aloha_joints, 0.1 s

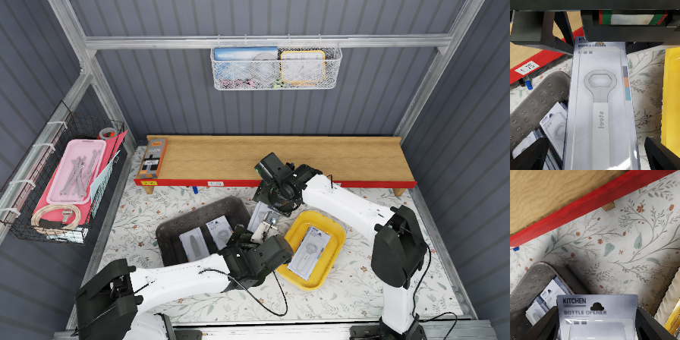R joints 43 113 98 -51 5 65, 361 4 145, 35 21 -91, -34 -88 -33, 67. L joints -64 84 52 -25 -45 -20, 253 50 144, 79 -5 -61, -32 -88 -35, 93. Camera -107 54 902, 62 -1 -78, -2 -100 -1
[-1.121, 1.470, 0.901, -0.429, -0.789, -0.352, 1.00, 0.745, 1.965, 1.707, -0.896, 0.090, 1.130, 0.72]

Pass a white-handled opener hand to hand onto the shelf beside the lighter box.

[-1.122, 1.472, 0.877, -0.405, -0.775, -0.349, 1.00, 0.740, 1.964, 1.706, -0.897, 0.090, 1.128, 0.58]
